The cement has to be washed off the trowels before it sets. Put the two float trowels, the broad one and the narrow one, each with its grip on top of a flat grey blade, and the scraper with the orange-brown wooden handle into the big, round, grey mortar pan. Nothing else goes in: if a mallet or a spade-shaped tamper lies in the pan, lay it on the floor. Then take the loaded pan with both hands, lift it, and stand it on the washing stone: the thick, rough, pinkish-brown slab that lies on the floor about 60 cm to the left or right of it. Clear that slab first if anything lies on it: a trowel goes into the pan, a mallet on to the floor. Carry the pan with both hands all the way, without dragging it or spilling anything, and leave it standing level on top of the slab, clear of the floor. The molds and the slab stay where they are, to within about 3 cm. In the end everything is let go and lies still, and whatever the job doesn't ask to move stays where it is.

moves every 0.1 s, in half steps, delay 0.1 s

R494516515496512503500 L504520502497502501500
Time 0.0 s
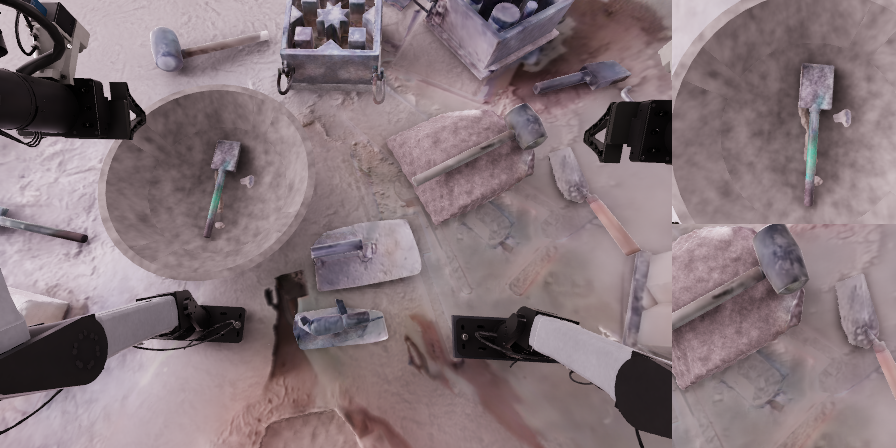C574 R596605311502589545600500495092 L419606321502589545600500497093

R488530530494524503500 L507540504495502502500
R484548546490540506495 L510560507493504501494
R486556552489552508495 L516562508495504502494
R488558552489560508494 L520564506495506502494
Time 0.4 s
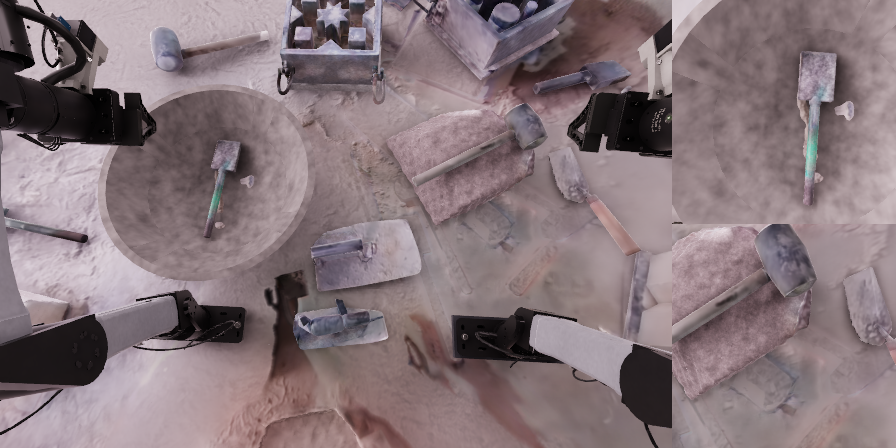C574 R593611317504592540599502484088 L420617322503592539600498496087

R488558552490564506500 L520562506496506503500
R488558552490564506495 L520562506496504503494
R489558555490564506500 L520562506494504503495
R488554557493564505500 L520564506494502503494
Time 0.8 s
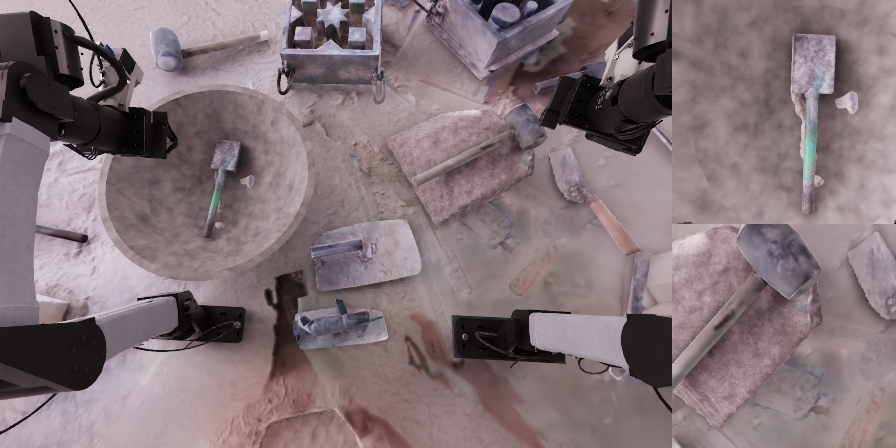C574 R589623325511595528590502457082 L423629323504594534600499492080

R488546561495564504500 L518566509494502503500
R485534567501564503494 L516574508492502502495
R485530567503562504494 L515574510490502502500
R491516547504546502500 L512550507493502501500
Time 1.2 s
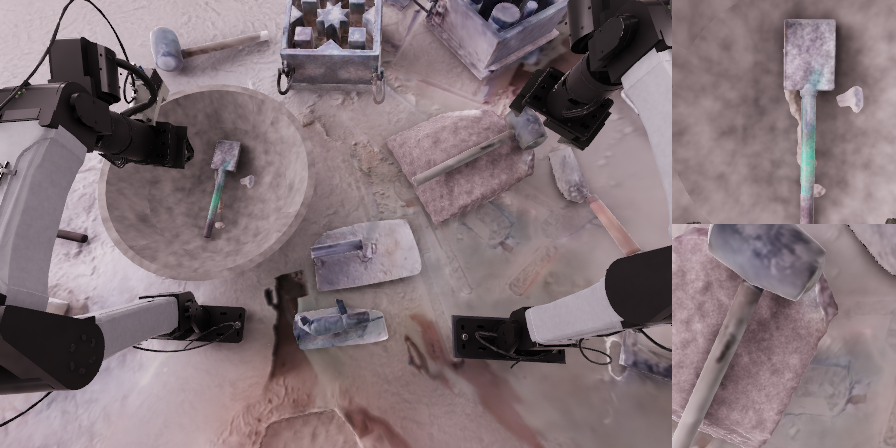C574 R586634334515598516574500433077 L425642324504596529599500489074

R492514541502542501500 L512542507495500502500
R493508539503538499500 L513536509497500501500
R490512544504534500500 L513542509495502502500
R492512536503528499500 L510536507
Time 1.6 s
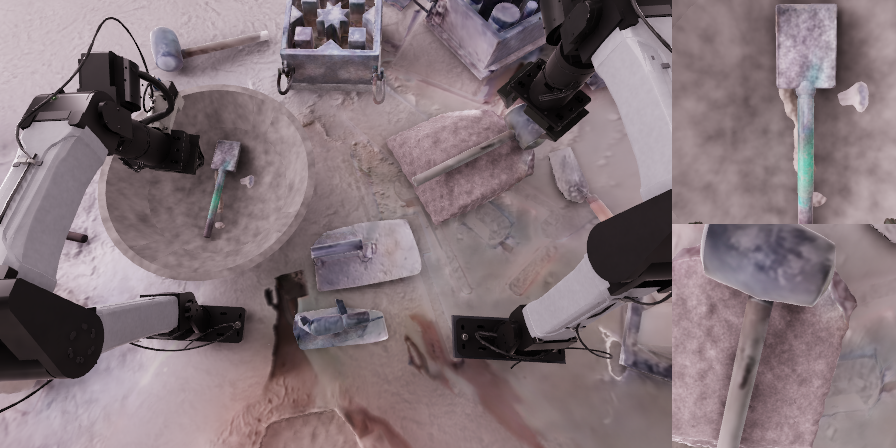C574 R584639339516598510561499421077 L426649325504597526599499488074

R493506530504524497494 L510528507497500501493
R492500528504520497494 L508522506499500502493
R493500526505518498500 L510518507
R496500525505516498500 L509518505497500501500
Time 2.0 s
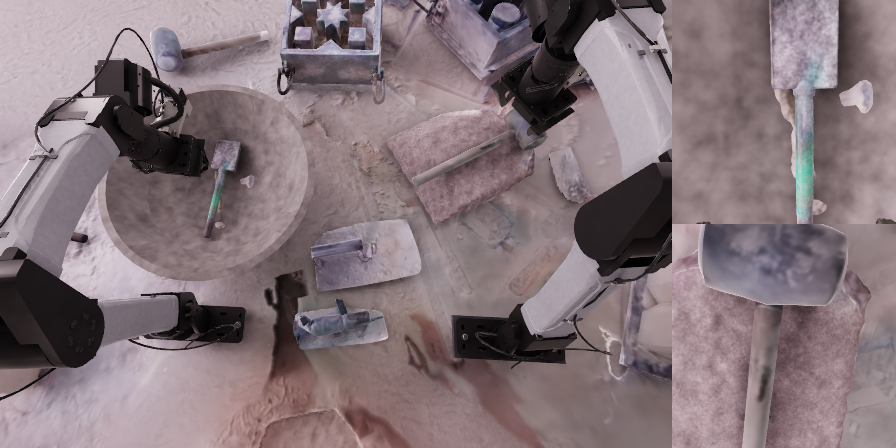C574 R583641342516599507552497415072 L427653325504597524599499487068

R497500523504514497500 L508518506
R494500524504514497500 L508518506
R494500524504512497500 L508516506
R494498520504508497500 L508510506
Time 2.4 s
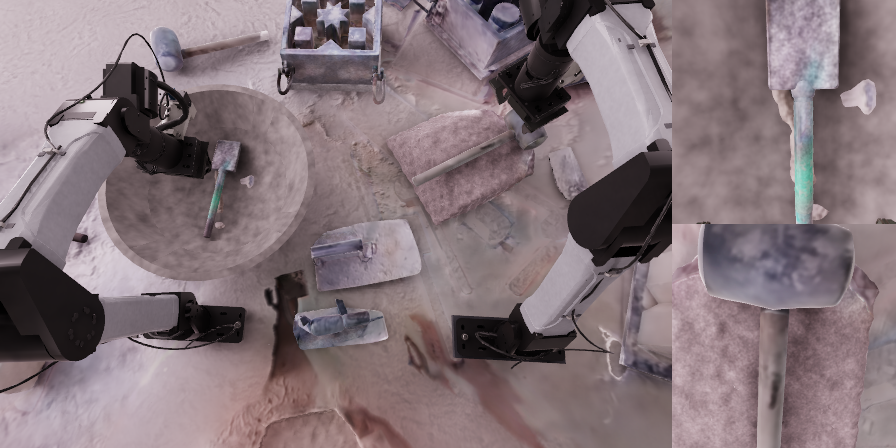C574 R583643344516599505547497412072 L427656325504597522599499487068

R497494514505506498500 L506506506
R498490512505504498500 L506502506
R498490512505502498500 L506502506
R498490512505502498500 L506502506
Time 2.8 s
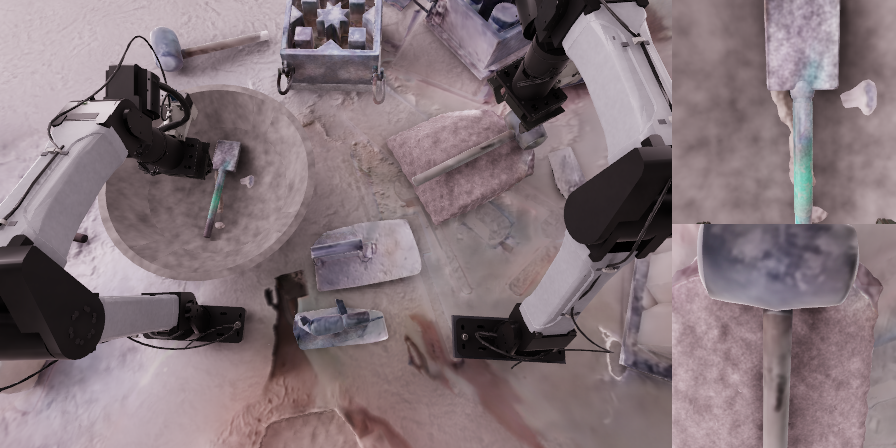C574 R582644344516599504545496411072 L427656325504597522599499487068

R498490512 L506502506
R498492508 L505502503
R500496504
hold
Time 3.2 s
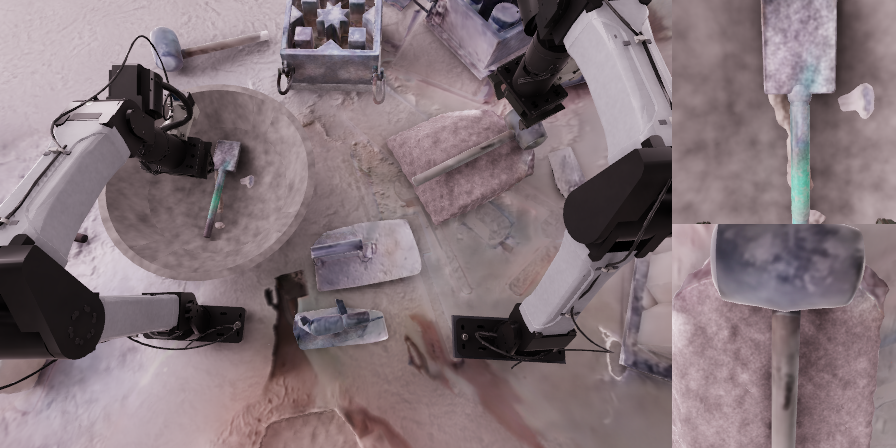C574 R582643345516599506544499410072 L428656326503597523599499488068

hold
hold
hold
hold
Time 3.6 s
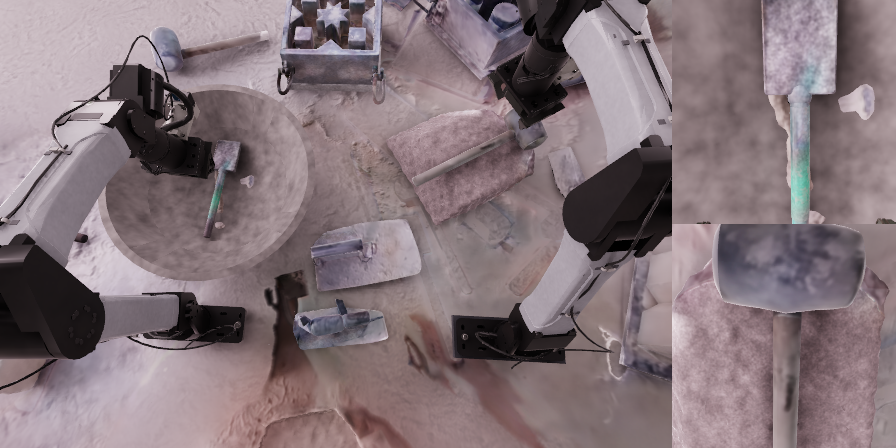C574 R582643346516598506544498410072 L428656326503597523599499488068

hold
R504518500 L502520501
R509536500 L504540505
R514560496 L506560501
R520572484494502499500 L507570499496502500500
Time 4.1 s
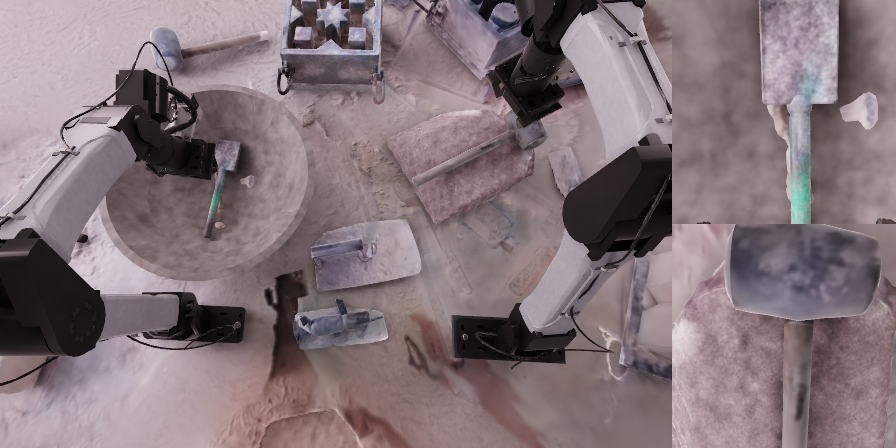C574 R582647348517598508544500410072 L429662327503597524599500487068

R522572484 L507574499
R525566484 L504572500
R522544484 L504548497
R520540484 L501540498
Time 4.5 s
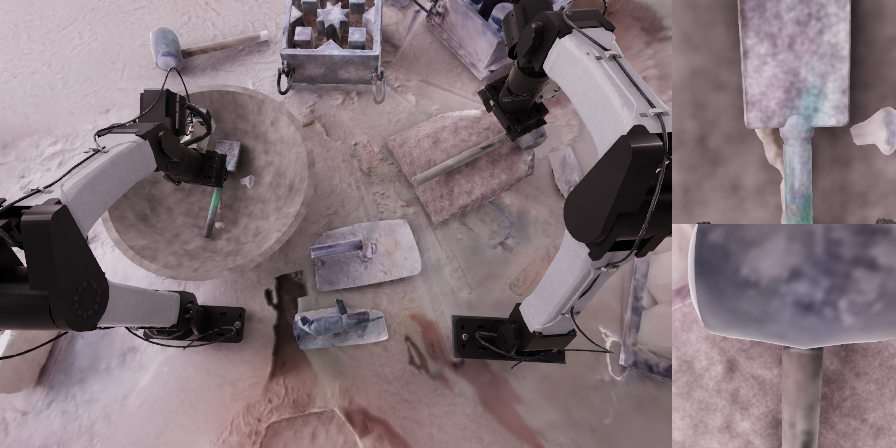C574 R584658347517598506543498410072 L430674327504597522599499487068

R516538488 L503534504
R516542486 L502538501
R515536485 L501532498
R515532485 L500526500
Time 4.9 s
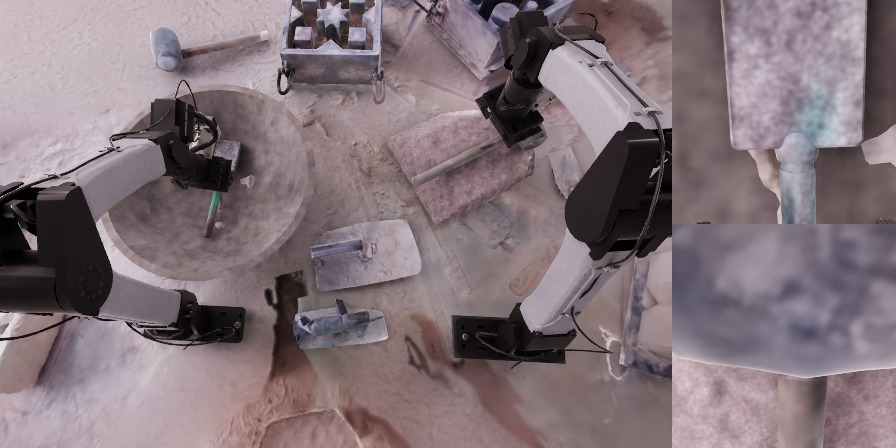C574 R584663347517598508543500410072 L430680328504597523599499487068

R515532485 L499520502
R515532485 L500520500
R515532485 L500518500
R513534484494500499500 L500518500
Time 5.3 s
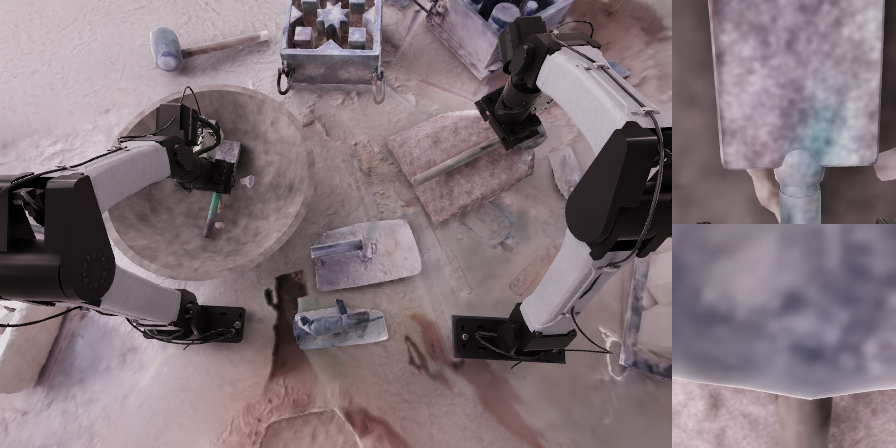C574 R585665348517598509543501410072 L430684329504597523599499487068

R513536484494500499500 L500516500
R514532482494500499500 L500512500
R514526482493500501500 L500508500
R513520484493500501500 L500502500
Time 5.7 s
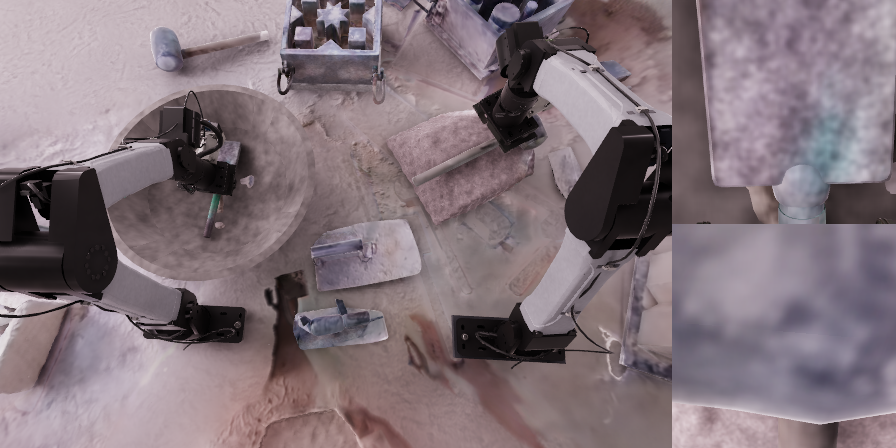C574 R585668347517598509543500410072 L430686329504597523599499487068

R513518484494500499500
R510518485
R510516485
R508512489
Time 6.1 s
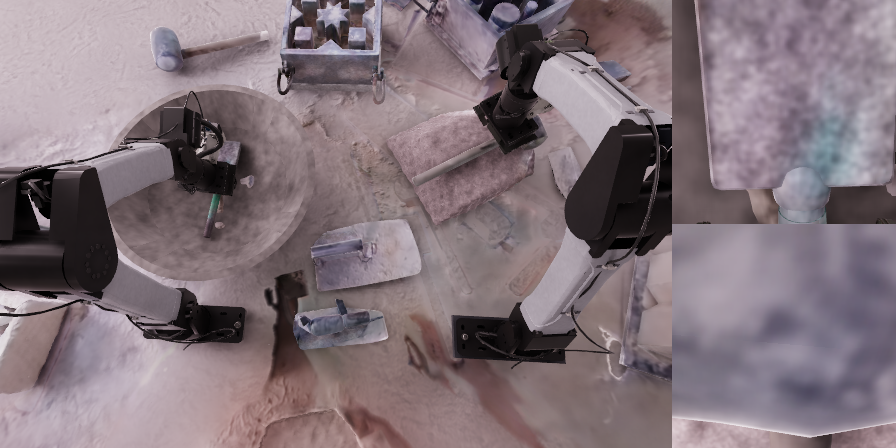C574 R586669346517598507543499410072 L430686329504597523599499487068

R506508492
R504504497
hold
hold
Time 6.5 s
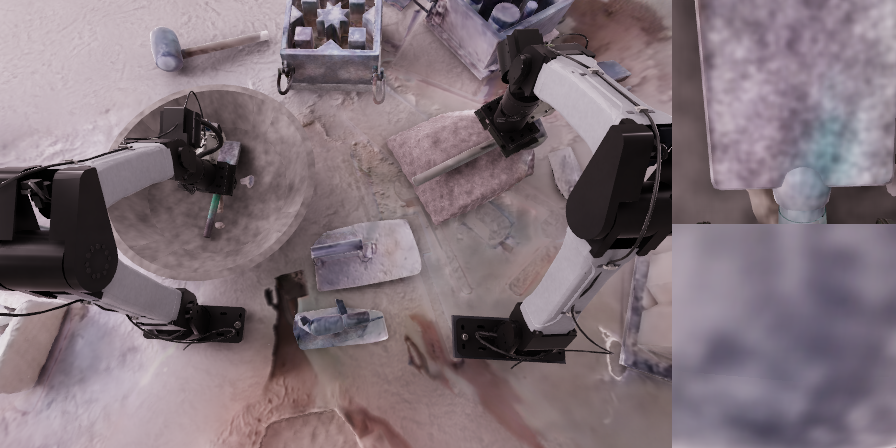C574 R586670345517598506543498410072 L430686329504597523599499487068

hold
R500500500500500500460 L500500500500500500460
R500500500500500500460 L500500500500500500460
R500500500500500500460 L500500500500500500460
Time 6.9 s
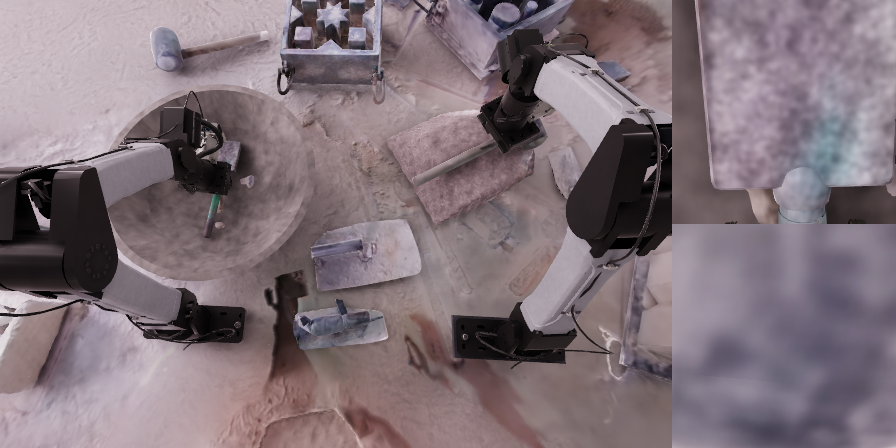C574 R586670345518598506543498410033 L430686329504597523599499487028

R500500500500500500468 L500500500500500500472
R499500502501500503480 L497500501499500502486
R497500501501500503480 L497500501501500503486
R497500501501500503480 L497500501501500503486
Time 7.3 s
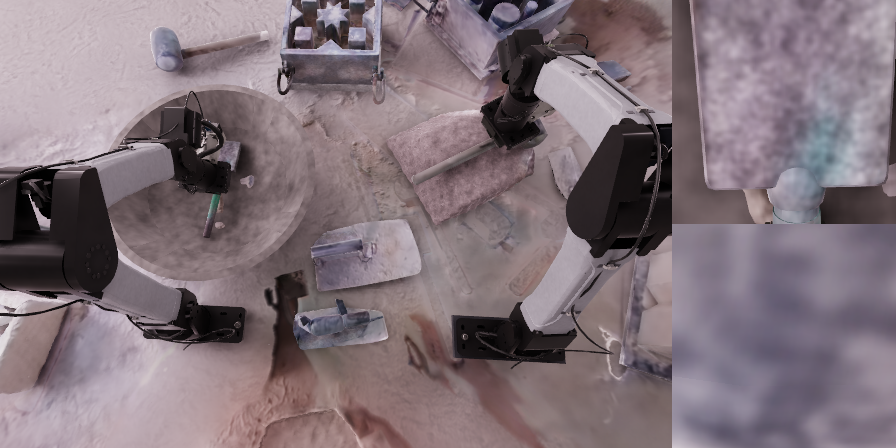C574 R587670345518598506543497410021 L431686329504597522599499487015

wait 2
R499484497 L497474501
R501468494 L497450501
R505442478 L503408506
R510418464 L515368524510502498490
R508420472506500501490 L519372558527502496490
R503430495514500499490 L518384594542500493490
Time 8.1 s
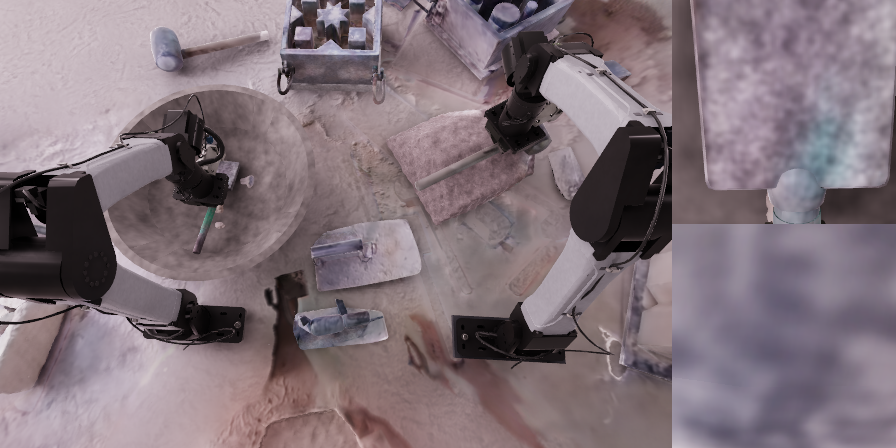C574 R588666340516599500543493410021 L430681318501600505599500486015

R502442496513500498490 L528384588540498494490
R502448488510500498490 L535386566531498494490
R503446486510500498490 L540382560529498493490
R504442488510500498490 L538380565532496492490
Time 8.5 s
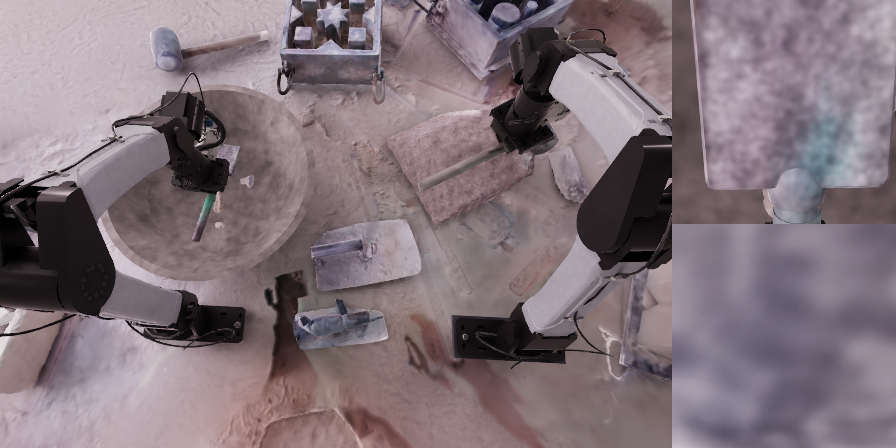C574 R588663338516599501543494410021 L434673323500600508599501484015

R505446491511500497490 L530388566532494490490
R503454495510500498490 L528394562532494490490
R503458499510500498490 L525402554530496491490
R502458501510500498490 L527404551530496491490
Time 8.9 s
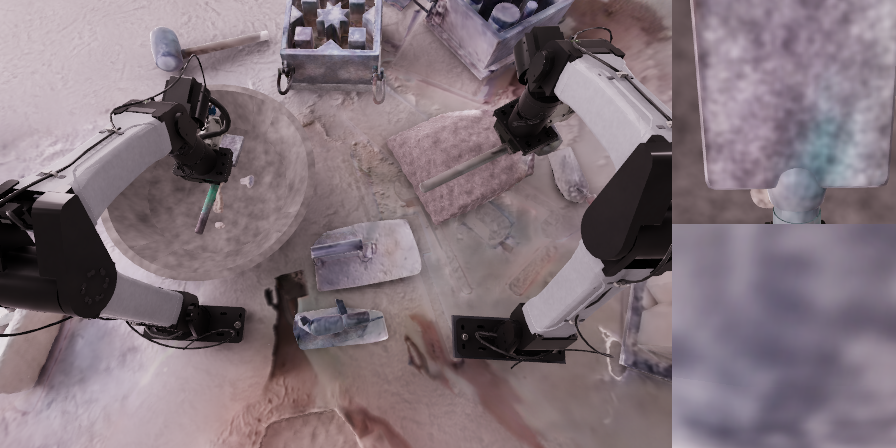C574 R589662337516599501543494410021 L436668325500600509599501485015

R502458501510500498490 L526406553530496491490
R502458501510500498490 L525406552532496492490
R501464503510500498490 L523408551532496492490
R501476503508500498490 L521408550529496493490
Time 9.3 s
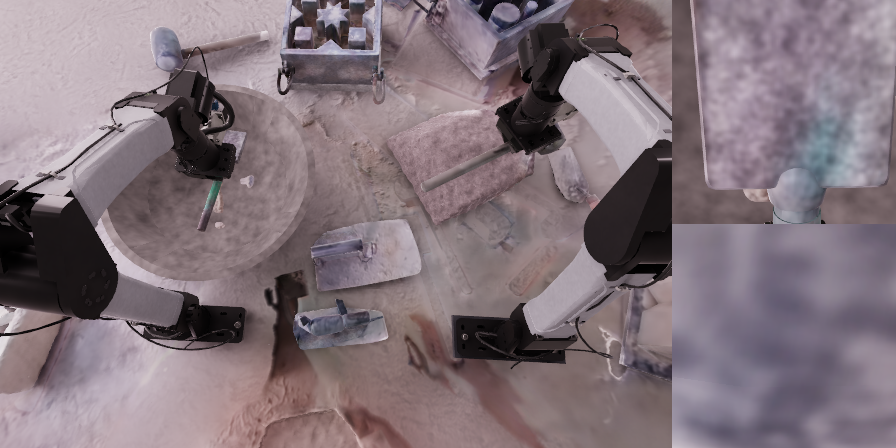C574 R589658337516599505543497410021 L439665325500600509599502485015

R501490503 L519410549529496493490
L517414550530496491490
L514422546530498491490
L513424543528498490490
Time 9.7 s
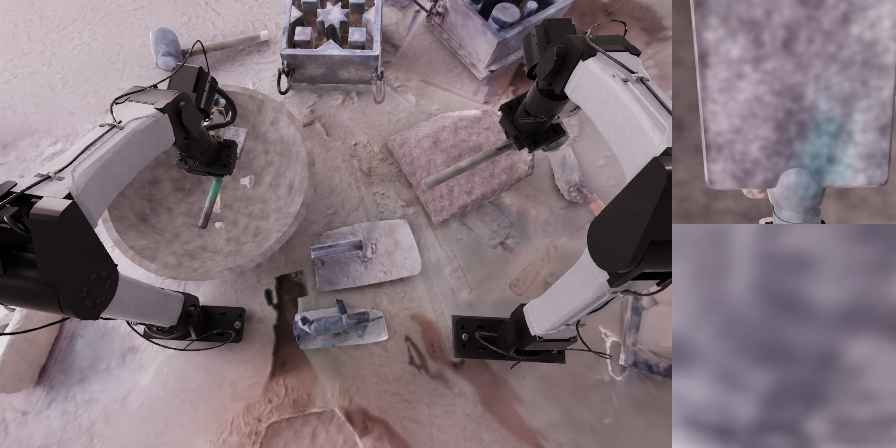C574 R589657337516599506543498410021 L439664326499600510599502486015

L513426543527498492490
L513426543527498492490
L512430541527498492490
L510446528520498492490
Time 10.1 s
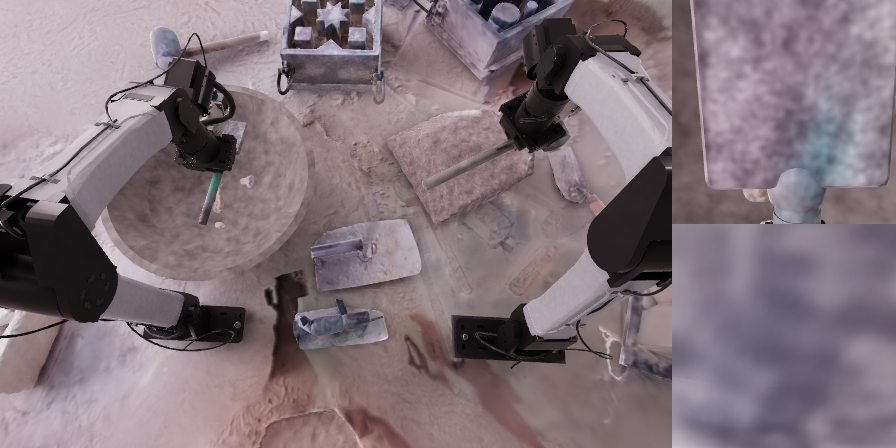C574 R589657337517598506543498410021 L440658330501599517599502486015

L508470515512500495490
L505492507
L504504502
L502504501
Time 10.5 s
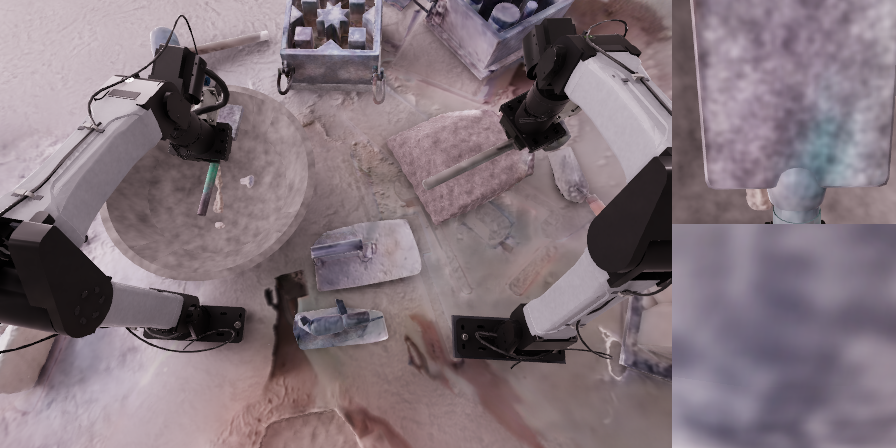C574 R589657337517598506543498410021 L440654331502597522599501487015

L502504501
L502504501
L502504501
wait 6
R505500478497502501490 L520504504500498500490
R509502457497506501490 L544504507500494500490
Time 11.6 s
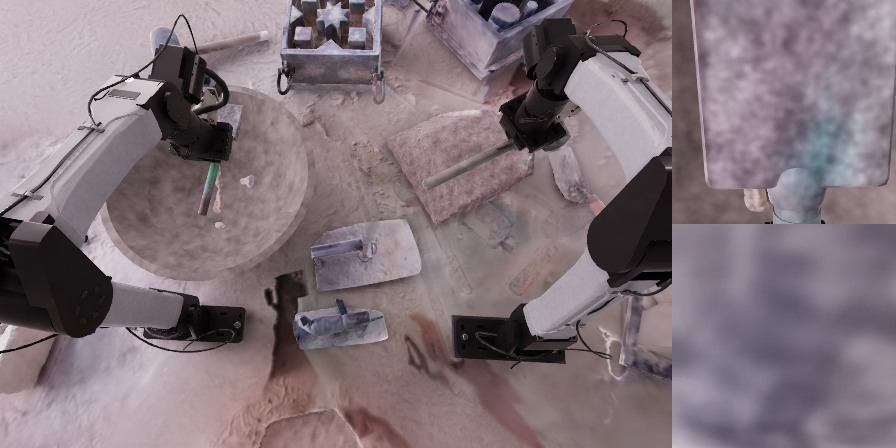C574 R589658335517598505543497410021 L443654332503597523599500486015

R512500434498510499490 L566504512500492500490
R518494428500514500490 L574502519501486503490
R521494423500516500490 L571500524503482504490
R523498424500518500490 L568498525504478505490
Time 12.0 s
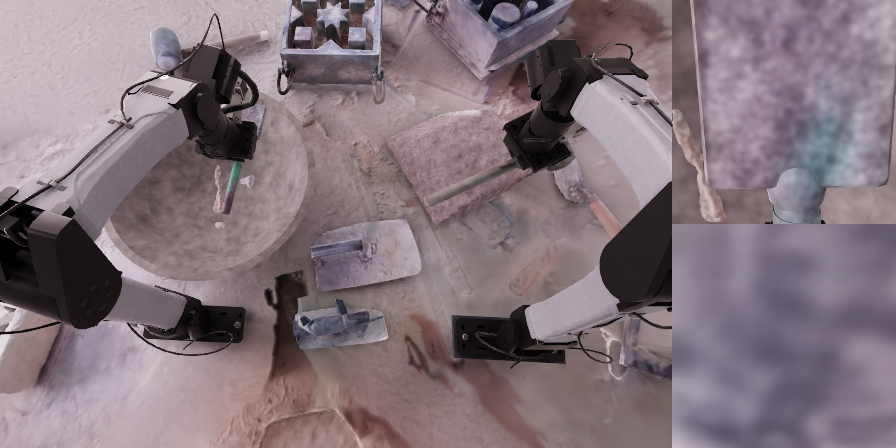C574 R591657324517598503539496408021 L456655333505597522599498486015

R522502421500518500490 L564498525503478506490
R522502421498518499490 L562500524503476506490
R522502421498516499490 L560500523504476509490
R522502421498516499490 L559500520504476509490
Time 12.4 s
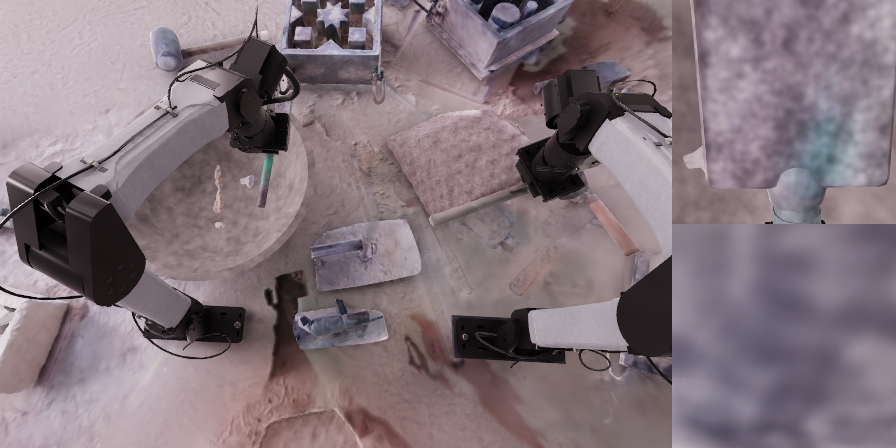C574 R594657310518598501531496405021 L470655337504597523600498492015

R521504418496516498490 L560500523504478509490
R521506418494516499490 L559500525506478510490
R521512418494516499490 L558500527508478511490
R521518418494516499490 L559498525508478511490
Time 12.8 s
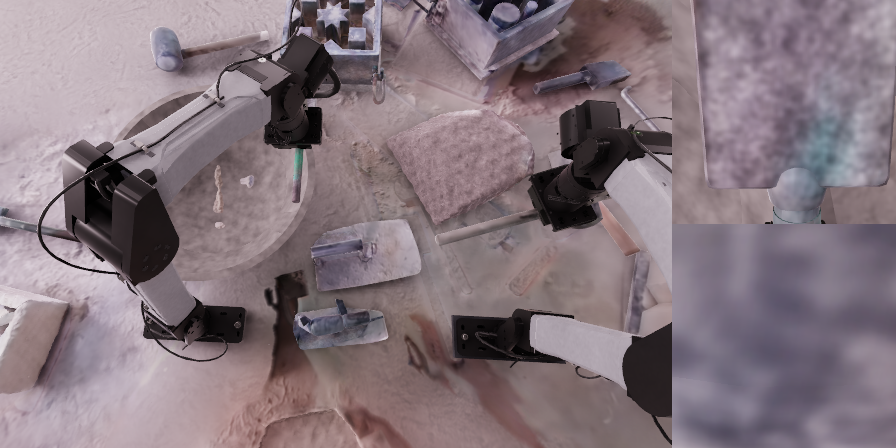C574 R597658297518598500523496403021 L484656339502597523600498498015

R520534424494514499490 L558500527508478511490
R521546432493514501490 L557500528508478511490
R519564451493510501490 L554510531510478512490
R517574468493506501490 L551518532510480512490
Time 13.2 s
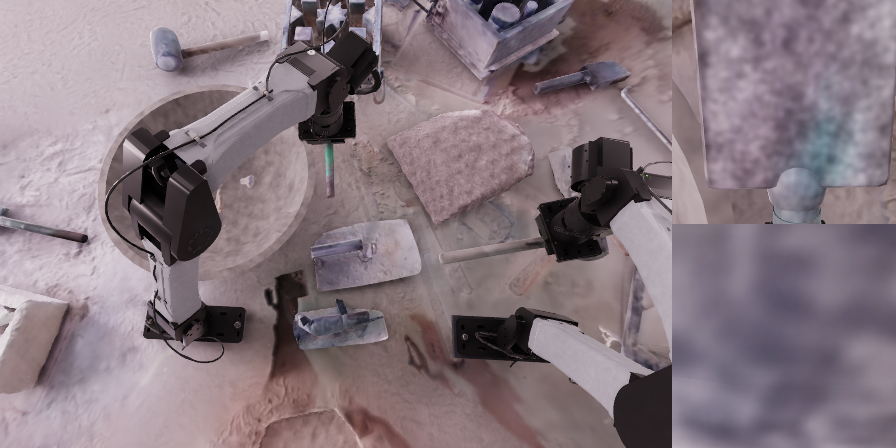C574 R601664285519598498513495401021 L499657342500597523600499504015

R510580485493500501490 L543534530511480513490
R509584491490498502490 L536546530509482514490
R506588494487498502490 L522558527509484514490
R503590490487498502490 L510566528509486514490
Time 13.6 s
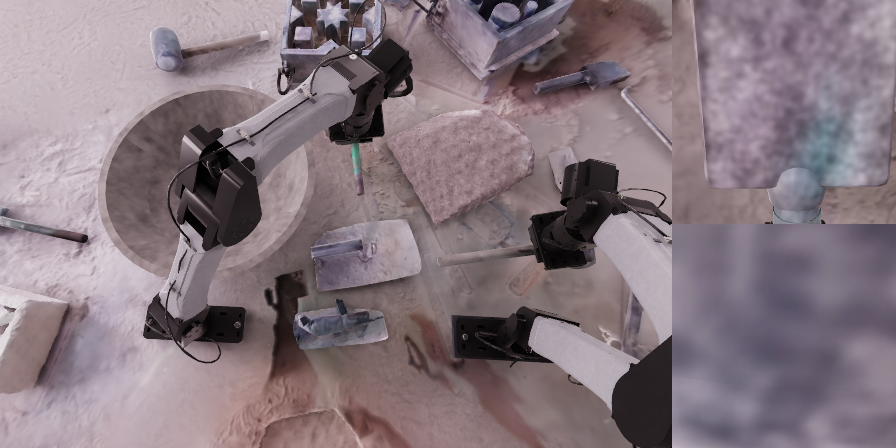C574 R603677286519598500511498401021 L510665345499597523600499510015

R500584487487496502490 L497570528510490515490
R499576481486496504490 L493568530511492513490
R499552481487498502490 L485544524511494513490
R499528481487498502490 L475546514508494515490
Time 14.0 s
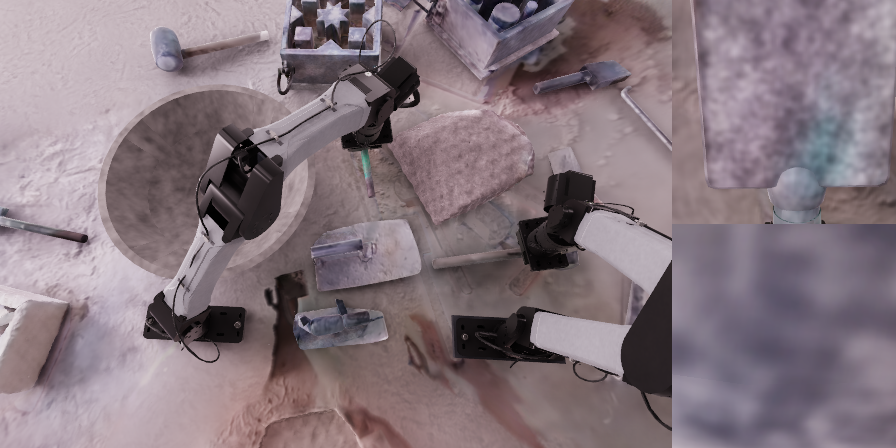C574 R603689287519598499512497401021 L514675348500597525599497512015

R496518482487498502490 L468550508507494517490
R496516482489498503490 L468560505506494519490
R498514483490498502490 L460562499501494523490
R498512483490498502490 L459558496499494522490
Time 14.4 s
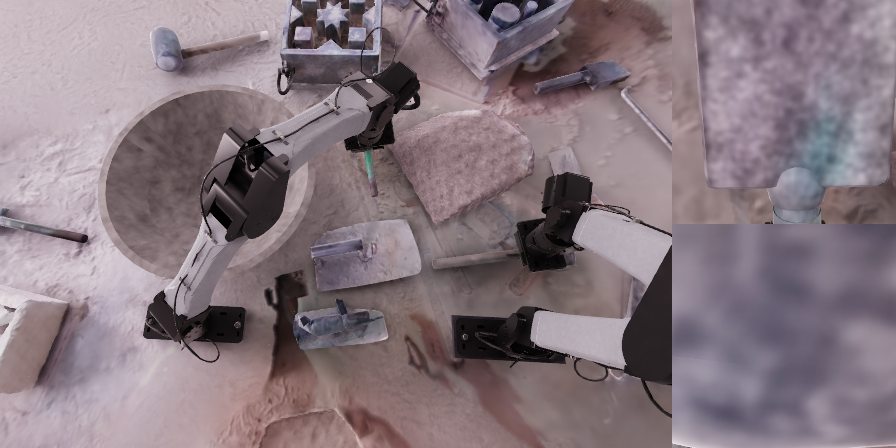C574 R603690286519598498512495401021 L515681349500597526599497513015

R499510486492498502490 L462548498503496520490
R498508490493498501490 L463538501504496518490
R498506490495498502490 L464536499504496518490
R498506490495498502490 L462536498504496518490
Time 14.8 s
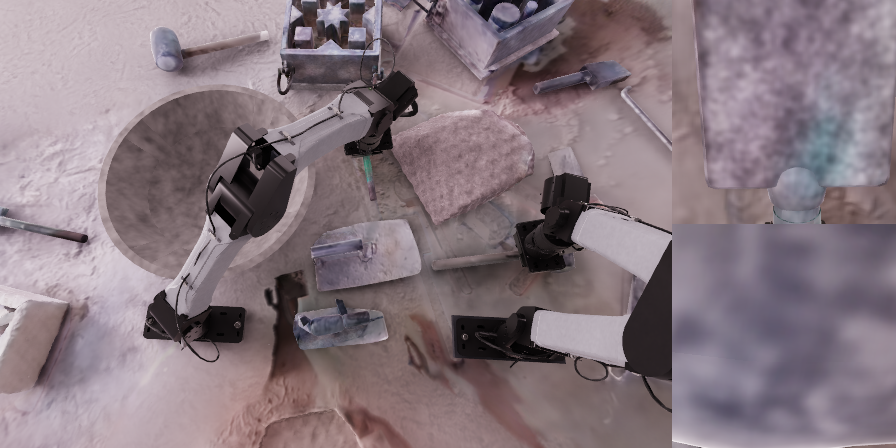C574 R603690286518598497512495401021 L515684350500597526599496513015

R498506490495498502490 L462540498503496520490
R498506490495498502490 L459540496503496520490
R498506490495498502490 L461534497503496520490
R498506490495498502490 L461526497503496520490
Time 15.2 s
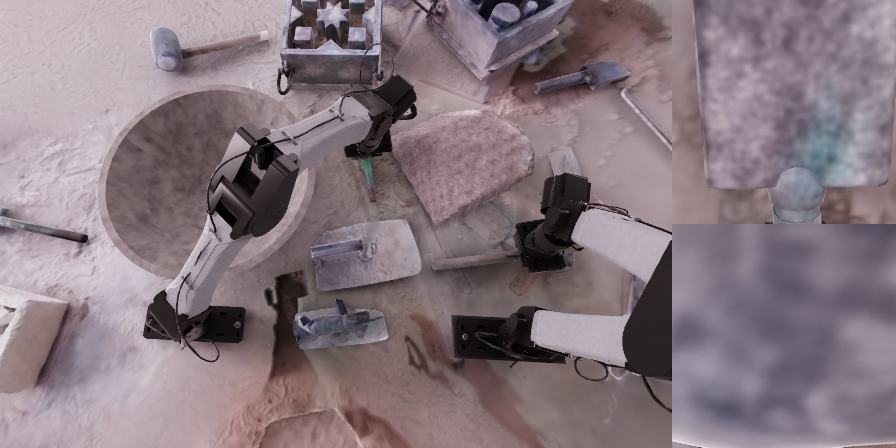C574 R603690286518598497512495401021 L515687350500597526599496513015

R498506490495498502490 L462520498503496520490
R498506490495498502490 L462520498503496520490
R498506490495498502490 L462518498504496518490
R498506490495498502490 L462518498504496518490
R498506490495498502490 L466516500504496518490
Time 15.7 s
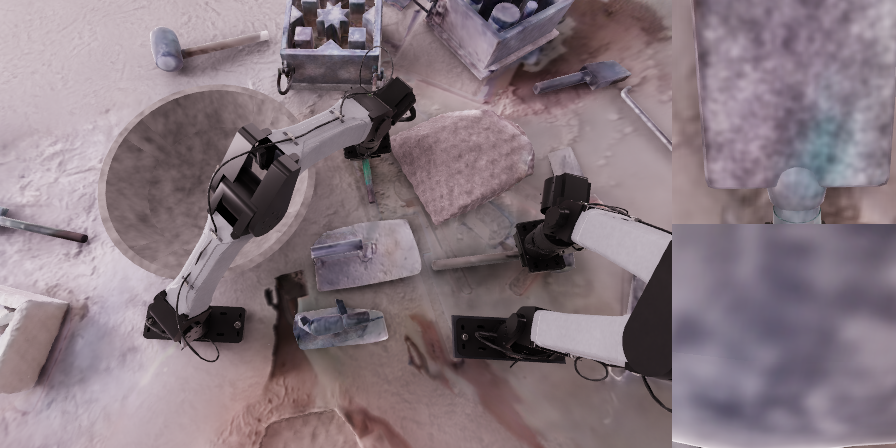C574 R603690286518598497512495401021 L514688350498596527599498513015

R498506490495498502490 L470514497501496514490
R498506490495498502490 L474514498499496511490
R498506490495498502490 L480514496498496508490
R498506490495498502490 L480514494496498507490
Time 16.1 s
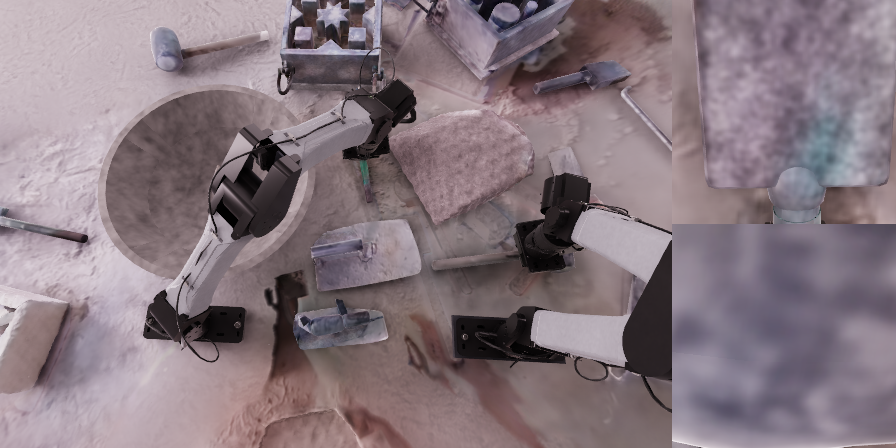C574 R603690286518598497512495401021 L513688350495596529599501514015

R498506490495498502490 L482514495496498507490
R498506490495498502490 L488512493
R498506490495498502490 L492512494
R498506490495498502490 L495512493
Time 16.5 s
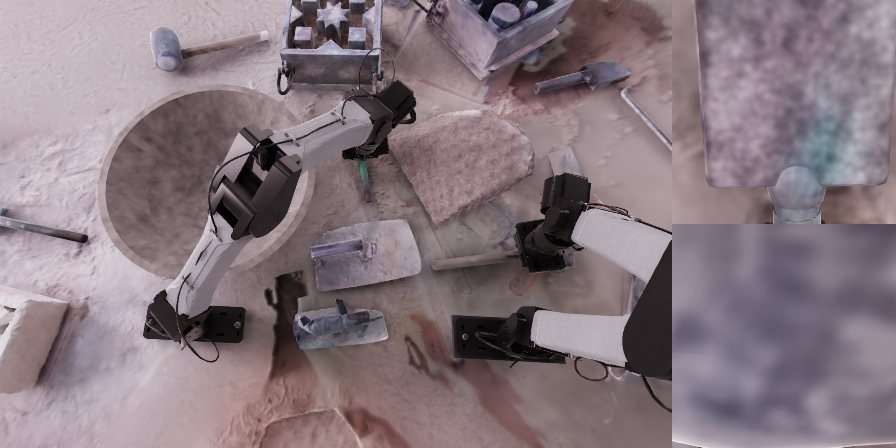C574 R603690286518598497512495401021 L512688350493595530599502515015

R498506490495498502490 L495512493
R498506490495498502490 L497512494
R498506490495498502490 L497512494
R498506490495498502490 L497512494
R498506490495498502490 L497510494
R498506490495498502490 L497510494
R498506490495498502490 L497510494
R498506490495498502490 L498510495
R498506490495498502490 L497510496
R498506490495498502490 L498510495
R498506490495498502490 L498510495
R498506490495498502490 L498510495
R498506490495498502490 L498510495
R498506490495498502490 L500510496
R498506490495498502490 L500510496
R498506490495498502490 L499508497
R498506490495498502490 L499508497
R498506490495498502490 L499508497
R498506490495498502490 L499508497
R498506490495498502523 L499508497498502499523
R498506490495498502523 L499510497498502499523
R498506490495498502518 L502510496496502498517
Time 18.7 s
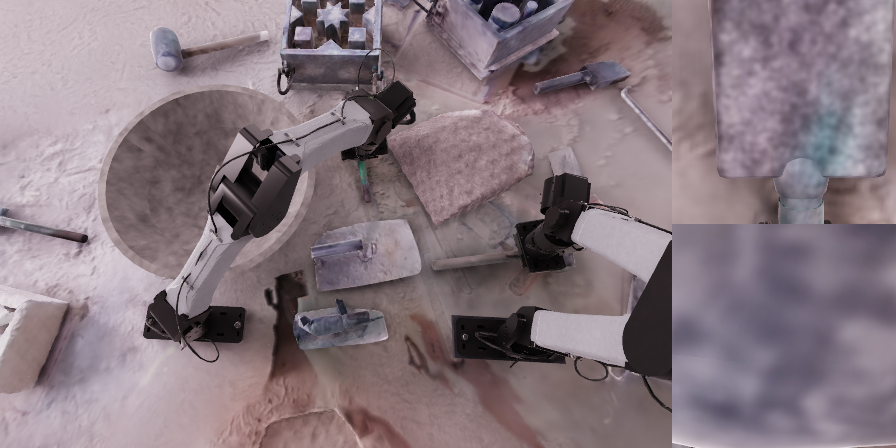C574 R603690285519598496512493401042 L510688350490595531599506515036

R497504494 L511510497496502495500
R496502498 L512510495495502493500
R496502498 L512510495495502493500
R494476499 L514484491495502493500
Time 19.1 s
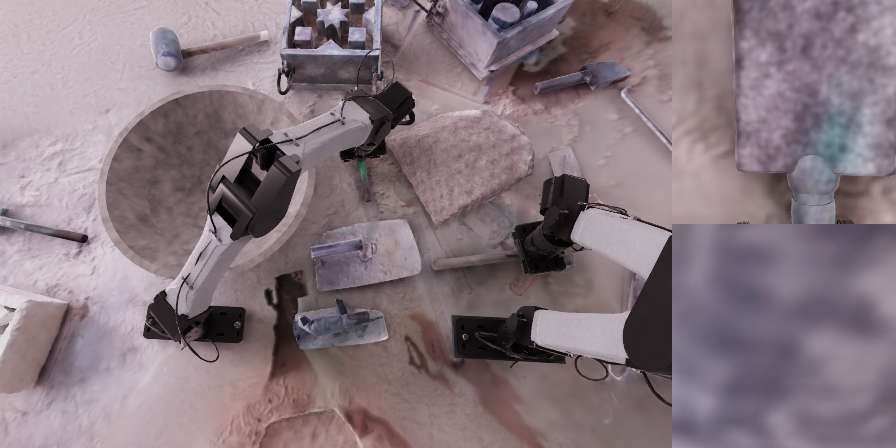C574 R603691285519598495513492401043 L510688350490595531599506515037

R493452501 L514458487495502493500
R492408519507500499500 L517412482495502493500
R496374541515498497500 L525366484499504488500
R513376557525484495500 L533336481507516483500
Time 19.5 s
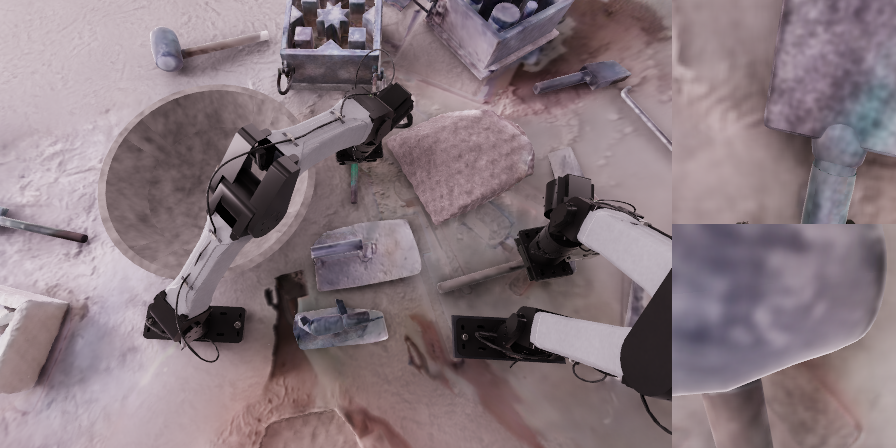C574 R602678281517598488514486402043 L504684343481596519598517513037

R514420555525486495500 L550350504519516474500
R521432545520474497500 L557336492520526470500
R529444536515464497505 L547356471513538475506
R540442544521454495505 L537374452507548479506
